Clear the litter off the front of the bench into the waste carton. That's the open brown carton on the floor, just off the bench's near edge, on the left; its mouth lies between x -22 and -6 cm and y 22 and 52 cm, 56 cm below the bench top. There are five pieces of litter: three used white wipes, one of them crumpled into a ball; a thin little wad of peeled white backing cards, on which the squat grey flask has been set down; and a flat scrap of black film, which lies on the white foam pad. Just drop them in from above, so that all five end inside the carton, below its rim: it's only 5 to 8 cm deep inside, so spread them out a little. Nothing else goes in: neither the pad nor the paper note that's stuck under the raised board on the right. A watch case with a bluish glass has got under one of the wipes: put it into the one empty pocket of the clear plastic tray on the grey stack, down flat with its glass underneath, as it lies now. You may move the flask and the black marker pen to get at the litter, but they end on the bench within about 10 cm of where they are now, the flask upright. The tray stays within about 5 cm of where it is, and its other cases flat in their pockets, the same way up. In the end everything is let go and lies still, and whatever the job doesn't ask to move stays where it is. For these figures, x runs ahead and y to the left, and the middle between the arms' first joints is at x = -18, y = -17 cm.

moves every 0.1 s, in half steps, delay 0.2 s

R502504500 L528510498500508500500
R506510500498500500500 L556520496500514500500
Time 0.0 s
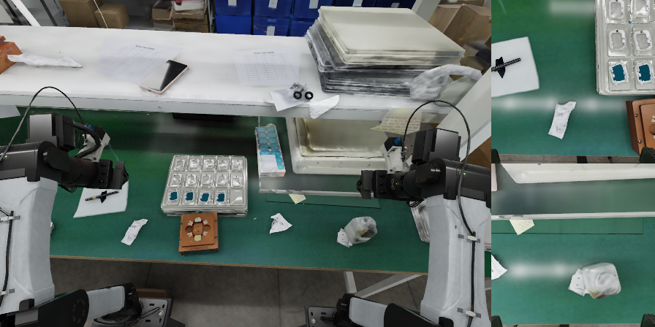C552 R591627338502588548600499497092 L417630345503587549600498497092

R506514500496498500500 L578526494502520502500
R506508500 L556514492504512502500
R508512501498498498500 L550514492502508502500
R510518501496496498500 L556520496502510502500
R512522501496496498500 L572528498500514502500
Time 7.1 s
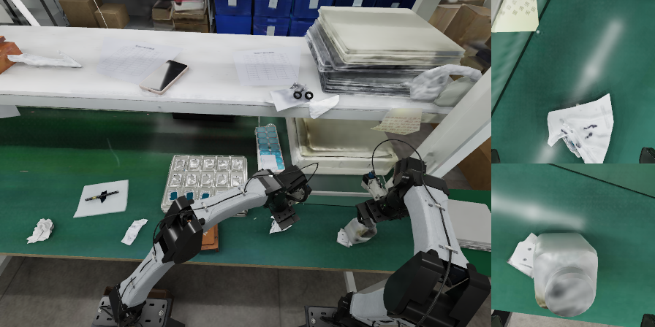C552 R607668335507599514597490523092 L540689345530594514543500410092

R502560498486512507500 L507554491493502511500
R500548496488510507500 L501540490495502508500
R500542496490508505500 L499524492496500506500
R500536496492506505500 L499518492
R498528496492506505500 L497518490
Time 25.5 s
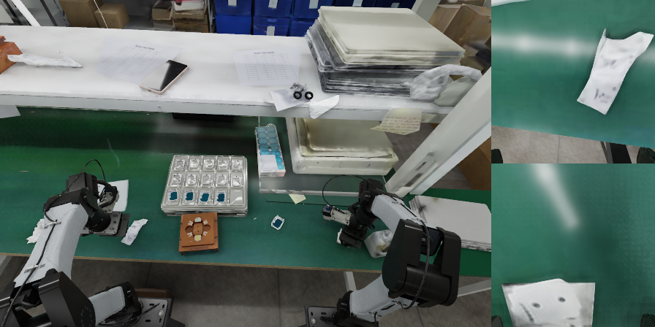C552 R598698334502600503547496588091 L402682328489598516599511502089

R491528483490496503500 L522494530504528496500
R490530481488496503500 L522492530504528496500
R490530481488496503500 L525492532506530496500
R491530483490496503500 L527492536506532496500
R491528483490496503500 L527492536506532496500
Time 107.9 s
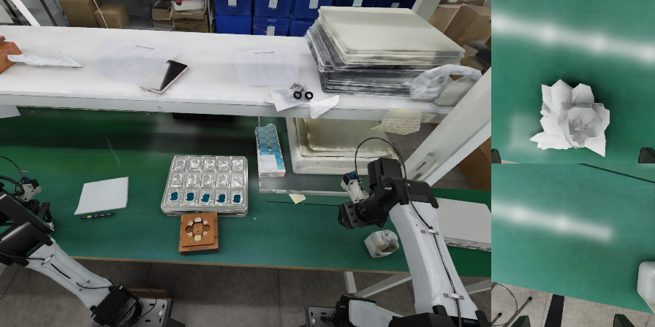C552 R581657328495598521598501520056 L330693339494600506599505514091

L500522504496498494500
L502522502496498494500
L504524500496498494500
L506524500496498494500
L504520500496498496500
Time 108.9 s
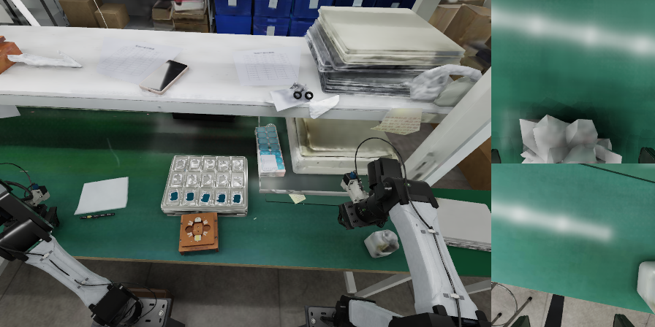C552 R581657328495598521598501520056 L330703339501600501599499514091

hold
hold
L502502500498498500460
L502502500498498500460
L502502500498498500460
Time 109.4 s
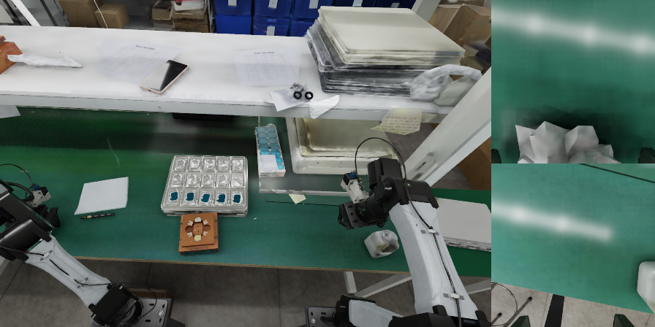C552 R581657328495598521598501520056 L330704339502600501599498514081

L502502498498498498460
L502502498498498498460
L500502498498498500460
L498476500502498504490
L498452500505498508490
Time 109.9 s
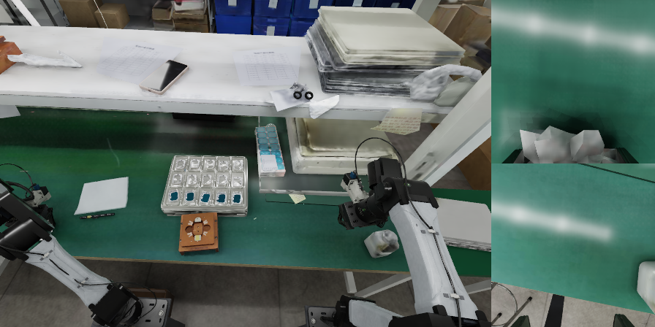C552 R581657328495598521598501520056 L330704339502600501599498514058

L499416490509498513490
L499380482511498519490
L502366452516498523490
L506378425516496523490
L507432433509496513490
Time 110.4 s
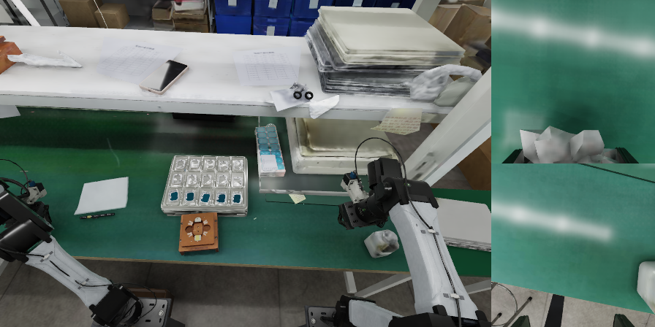C552 R581657328495598521598501520056 L331695339497600504599502514058

L503476460504498504490
L509506489500502498490
L512514499498504494490
L510514499498502494490
L508514497
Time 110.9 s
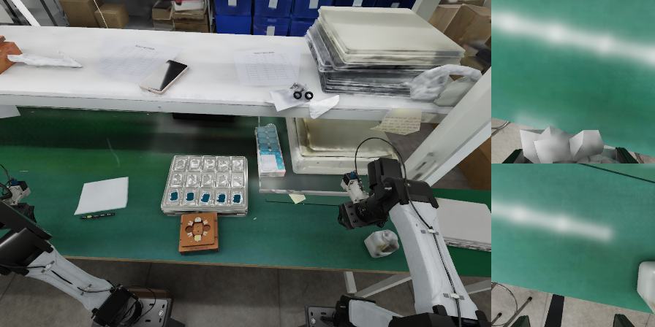C552 R581657328495598521598501520056 L330684332489599509598510516058

L508512497
L508508497
L508508497
L508508497
L508508497
L508508497
L508508497
L508508497
L508508497
L508506497
L508506497
L506506498
L506506498
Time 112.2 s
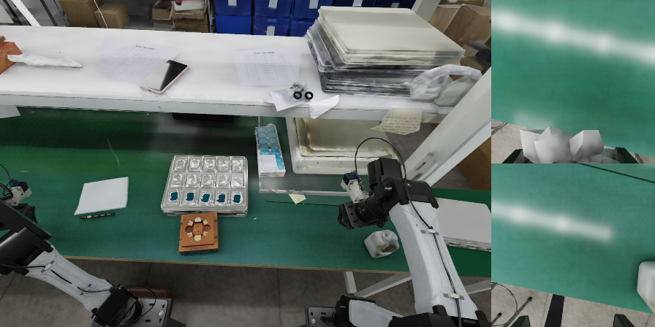C552 R581657328495598521598501520056 L331684332490599508598509516058

L506506498
L504504500
L504502500
L504504500
L502504500
L502502500
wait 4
L501498488500492500490
L502494476500482502490
L503494462502466502490
L502484454502454504490
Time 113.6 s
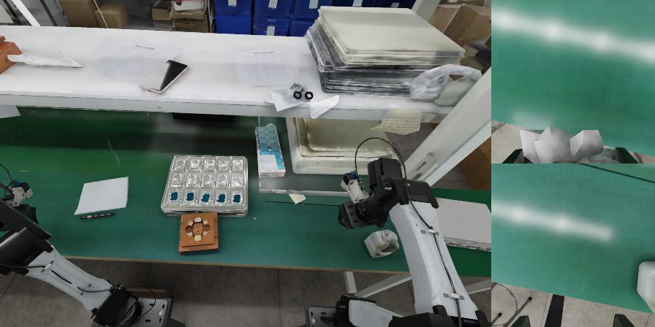C552 R581657328495598521598501520056 L332686331492599507598507516058

L496472444505444508490
L493466440505440510490
L493468440505438510490
L496474442503438508490
L496478442503438508490
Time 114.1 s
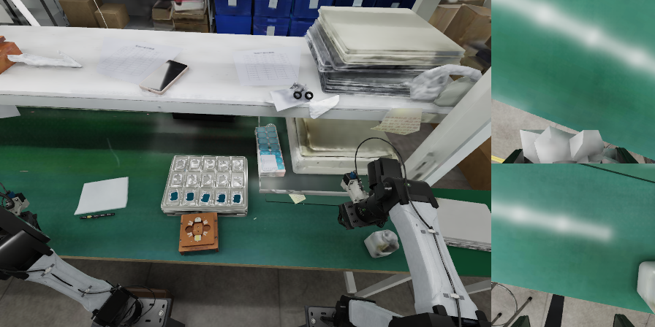C552 R581657328495598521598501520056 L336689324495600505592502540058

L498478442503438508490
L497478440501438508490
L496478442501436508490
L496480442501436510490
L495484440503436510490
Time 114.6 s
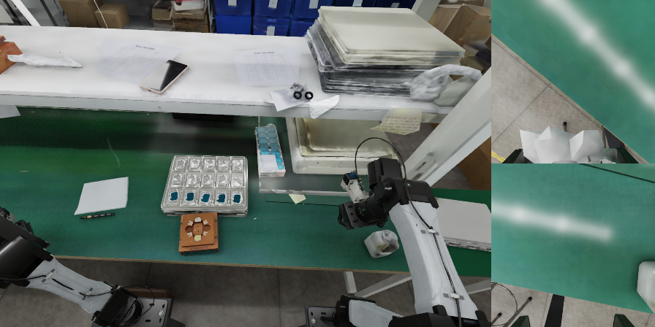C552 R581657328495598521598501520056 L338690316497600503573500568058

L497486440503438510490
L499490440503438508490
L500498444503438508490
L500506446503438508490
L500526448502442506490
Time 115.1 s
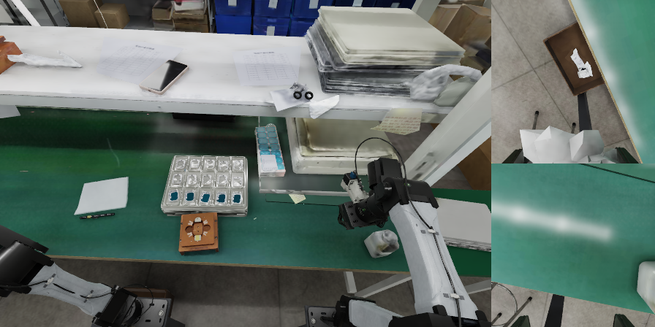C552 R581657328495598521598501520056 L340693307498600502545499589058

L502540450502444506490
L501532460502456504490
L504540470500468502490
L498554478500476502490
L504574480498480498490
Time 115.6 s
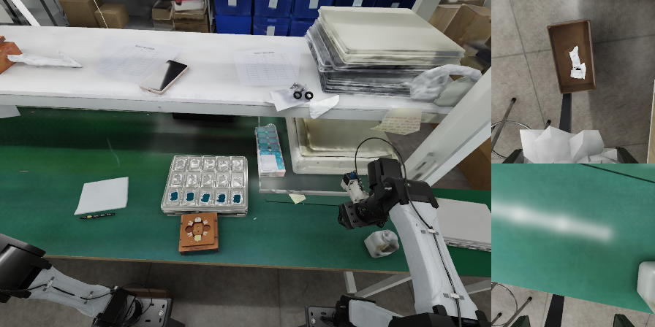C552 R581657328495598521598501520056 L341702300497600502516498599058

L508560479498484494490
L507560481498488496490
L495564484500490502490
L499580486498492500490
L507560483498492498490
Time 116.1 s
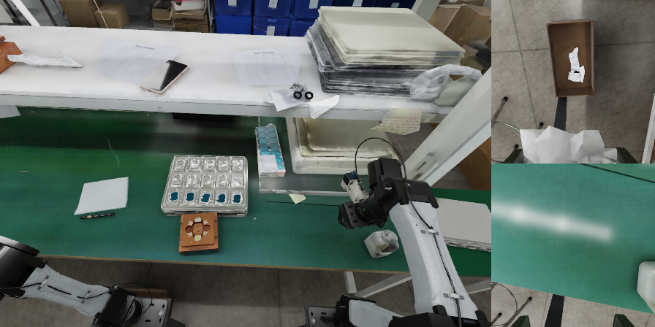C552 R581657328495598521598501520056 L341715299497600502510498599058

L505560486498492498490
L495562488498492502490
L499580486498492500490
L507560483498492498490
L505558486498492500490
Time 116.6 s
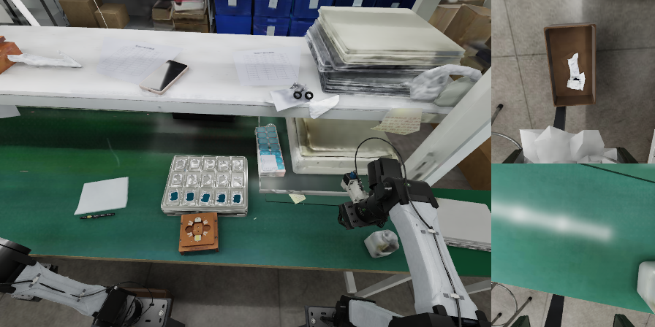C552 R581657328495598521598501520056 L341730299497600502509498600058

L493562488498492504490
L497580486498492502490
L505560486498494498490
L499558486498494500490
L483562489500494504490
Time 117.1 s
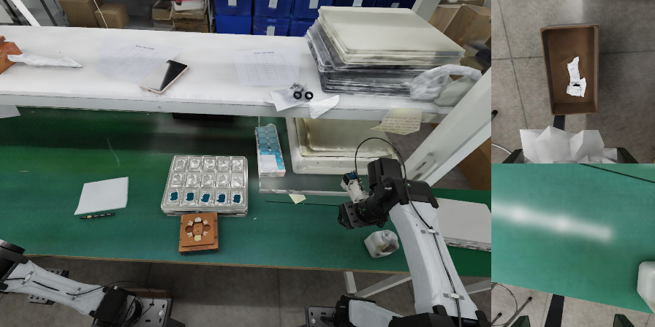C552 R581657328495598521598501520056 L342745299498600502509498600058

L479576492500494504490
L477550492500494504490
L471546494501494508490
L463554495501494510490
L471574492501494508490
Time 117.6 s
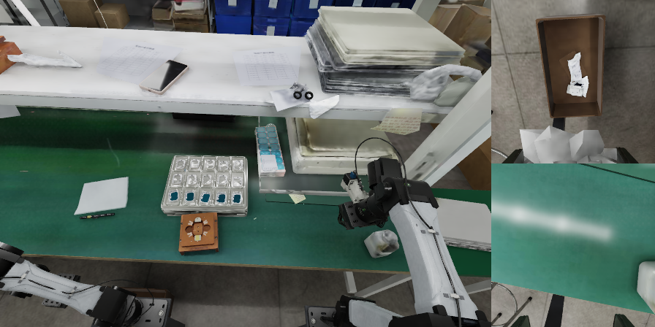C552 R581657328495598521598501520056 L344759298500600502509498600058

L483556489498494504490
L483556489498494504490
L469560492501494508490
L469574494501494508490
L481554491498494504490
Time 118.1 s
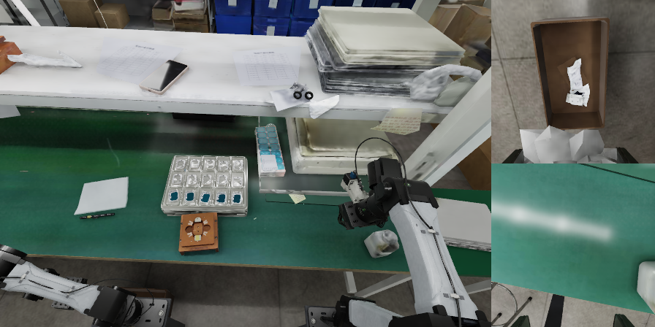C552 R581657328495598521598501520056 L344773298499600502509498600058

L483556491498494504490
L471562494499494508490
L472576496499496508490
L481554493498496506490
L483554493498496506490
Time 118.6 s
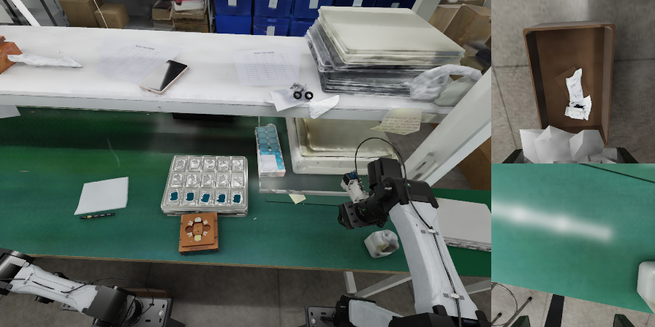C552 R581657328495598521598501520056 L343788298498600502509498600058

L474560496499496508490
L472570498499496508490
L482552495498496506490
L482544495498496506490
L472536498499496508490
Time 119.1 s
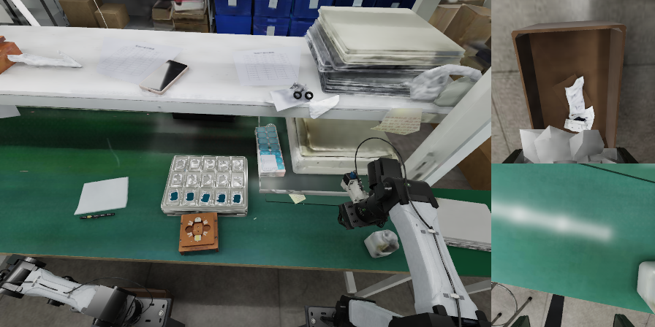C552 R581657328495598521598501520056 L344803298499600502509498600058

L470534500499498508490
L476530498498498506490
L480526496498498506490
L482520495498496506490
L482516495498496504490
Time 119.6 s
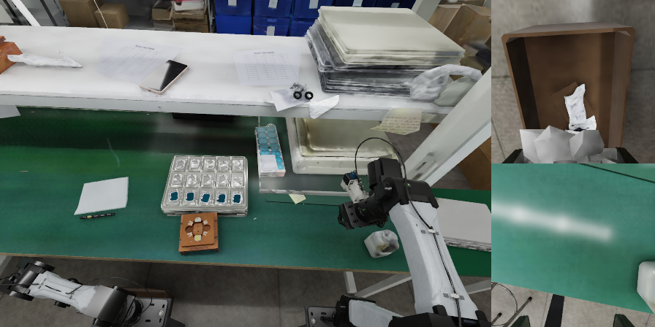C552 R581657328495598521598501520056 L343811298498600502509498600058

L480514498498496504490
L480514498498498506490
L480514498498498506490
L486510495
L484504495
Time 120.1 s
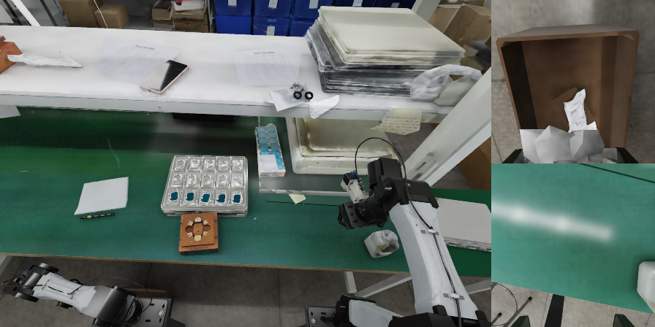C552 R581657328495598521598501520056 L343815298497600503509498600058

L480500496498496504490
L480498496498496504490
L480498496498496504490
L482498495
L482498495
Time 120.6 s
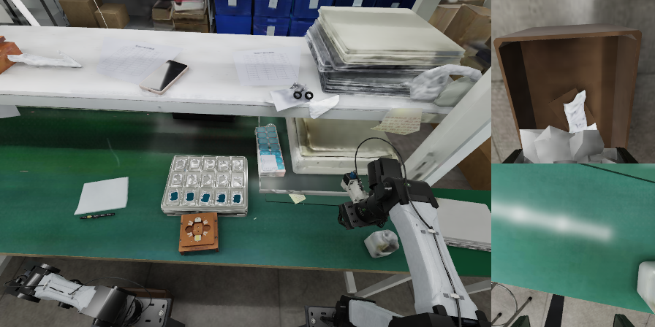C552 R581657328495598521598501520056 L343816298497600503509498600058

L482498495498498504490
L482498495
L486498497
L488498497
L490498497
L492500497
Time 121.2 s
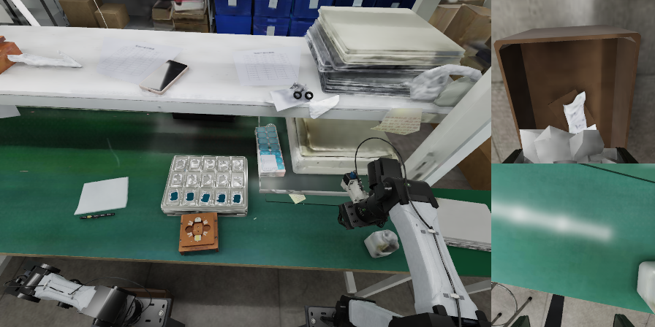C552 R581657328495598521598501520056 L342816299497600503509498600058

L494500496
L494500496
L496500496
L494500496
L496500496
L496500496
L500500496
L500500496
L500500496
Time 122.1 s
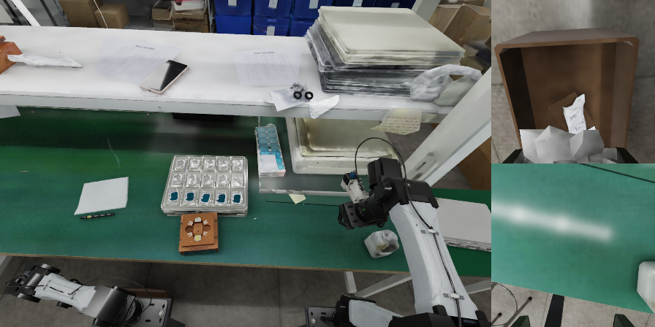C552 R581657328495598521598501520056 L341816299496600503509498600058

L500500496
L500500496
L500500496
L496510494
L493516492
L491520493
L491518491
L489516491
L489514491
L489514491
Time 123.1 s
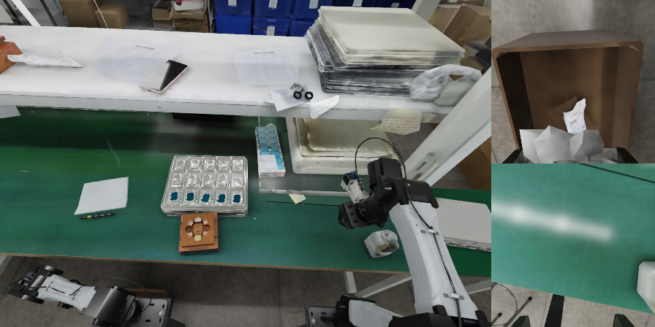C552 R581657328495598521598501520056 L341819299496600503509498600058

L491510491
L493506492
L496502494
L496500494
L496500494
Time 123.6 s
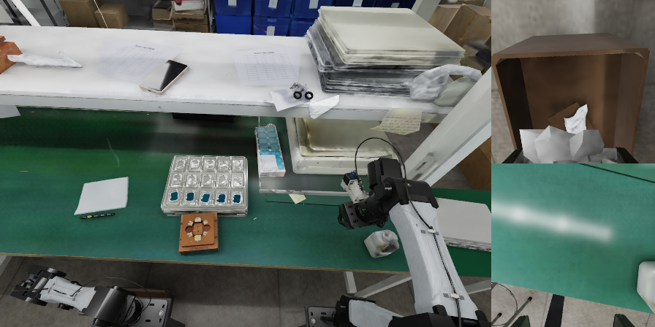C552 R581657328495598521598501520056 L339821298496600503508498600058

L496500494
L496500494
L496500494
L498500494
L498500494
L498500496
L498500496
L498500496
L498500496
L498500496
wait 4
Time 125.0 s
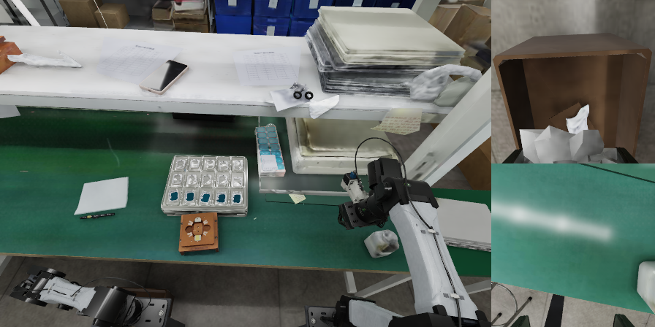C552 R581657328495598521598501520056 L339821297496600502508498600058

hold
L500500500500500500534
L500500500500498500534
L500500500500498500526
hold
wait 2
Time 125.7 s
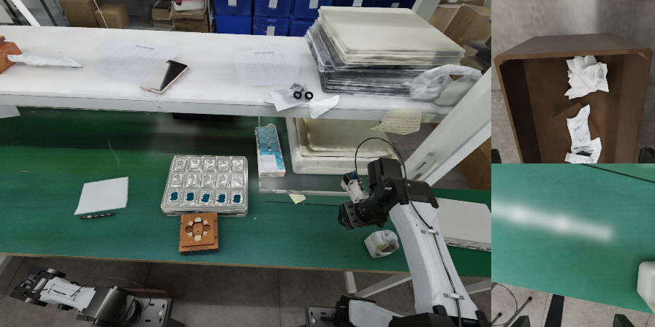C552 R581657328495598521598501520056 L339821297496600502508498600091

L488460503500500504500
L474420506500500506500
L472374506500500506500
L445340514503500514500
L439374515503500516500
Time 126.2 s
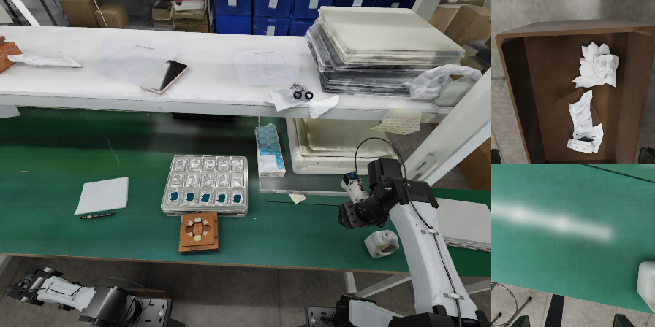C552 R581657328495598521598501520056 L344817296500600501508499600091

L455378511503500512500
L488376505
L500354502
L482340505502500506500
L471334508503500510500
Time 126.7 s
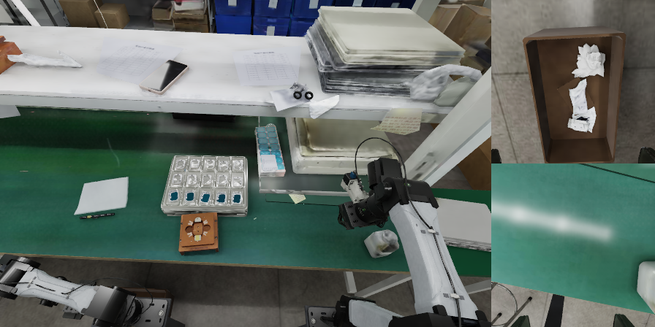C552 R581657328495598521598501520056 L341793297498600501508499600091

L477336508503500510500
L484394505502500506500
L490450505
L502492502
L508502499
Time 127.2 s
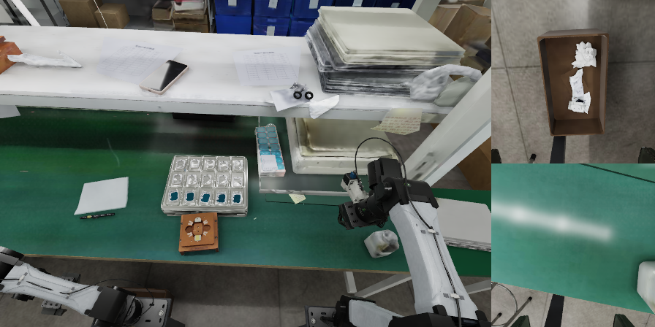C552 R581657328495598521598501520056 L338767297496600502508499600091

L510502499
L510502499
L512502499
L512502499
L512502499
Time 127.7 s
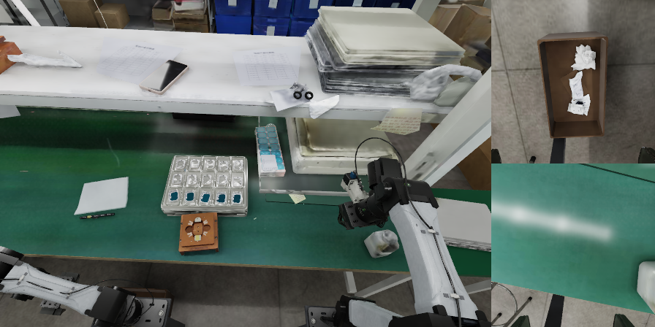C552 R581657328495598521598501520056 L337766298495600502508498600091

L510500499
L508500499
L508500499
L508500499
L508500499
L508500499
L506500500
hold
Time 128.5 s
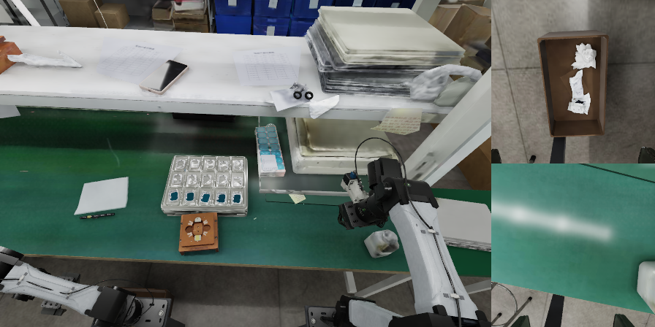C552 R581657328495598521598501520056 L338767297495600502508498600091

hold
hold
L498498502
hold
L498498502
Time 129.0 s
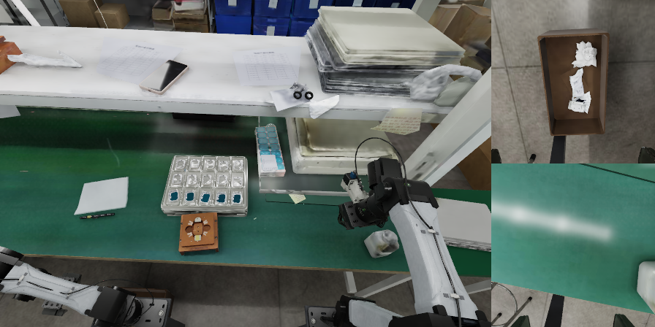C552 R581657328495598521598501520056 L339767297495600502508498600091

hold
hold
hold
hold
hold
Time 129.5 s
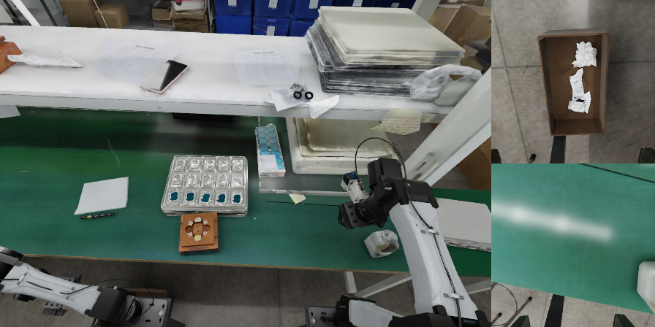C552 R581657328495598521598501520056 L339767297495600502508498600091

hold
hold
hold
hold
hold
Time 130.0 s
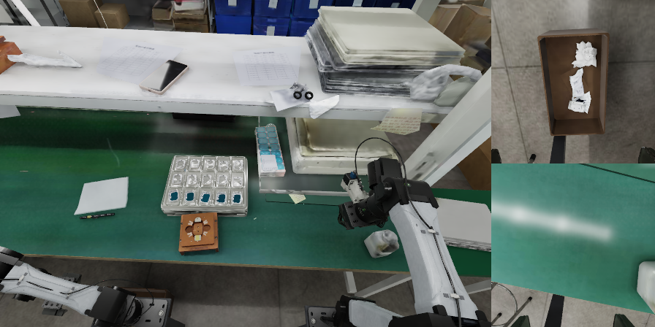C552 R581657328495598521598501520056 L339767297495600502508498600091

done
